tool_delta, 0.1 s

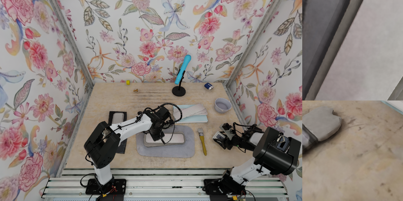R 416 836 393, -56 61 56, 71 2 70, 64. L 30 787 382, 14 98 15, 44 8 -89, 38. Camera 863, 0 77 64, 100 1 0

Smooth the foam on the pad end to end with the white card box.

R495498503500500499489 L524514520489482540499
